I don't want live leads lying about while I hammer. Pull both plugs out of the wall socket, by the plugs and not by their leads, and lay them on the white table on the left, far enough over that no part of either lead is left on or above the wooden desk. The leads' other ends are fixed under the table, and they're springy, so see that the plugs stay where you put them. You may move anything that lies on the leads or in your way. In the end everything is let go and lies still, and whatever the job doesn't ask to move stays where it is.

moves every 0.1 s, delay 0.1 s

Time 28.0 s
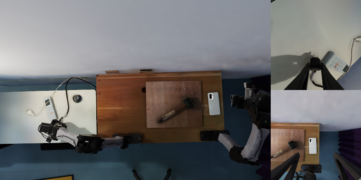C587 R653788257499589546600499504092 L367859206467594507419468550031

L502502500
hold
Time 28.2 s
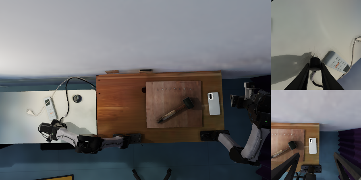C587 R653788257499589546600499504092 L368859206467594507419468550031

hold
L500501500499500500534
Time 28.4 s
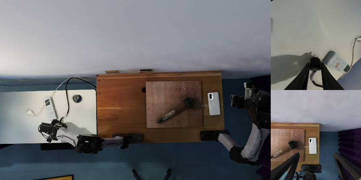C587 R653788257499589546600499504092 L368859206468594507419468550031

L500501500499500500534
L500501500500501500528
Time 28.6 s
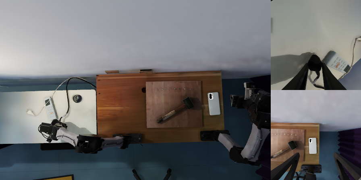C587 R653788257499589546600499504092 L369860206469595507419470550049

L495495501500500503500
L492491502501500505500
